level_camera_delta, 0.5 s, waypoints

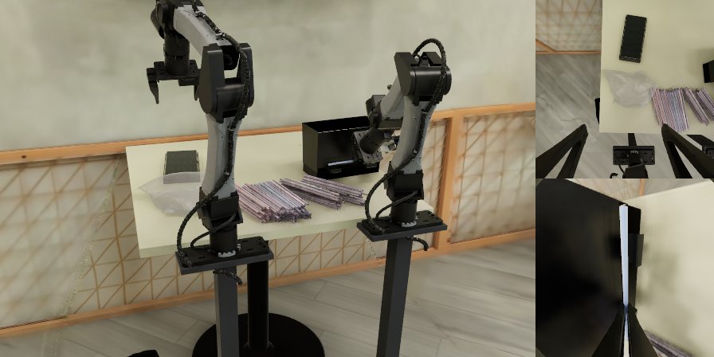R 271 540 1494, -26 72 65, 27 70 -66, 5. L -227 296 1271, -14 89 44, 95 -1 31, 93. Camera 613, 0 37 93, 100 0 0

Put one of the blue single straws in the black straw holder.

R497522514501501501495 L500500500
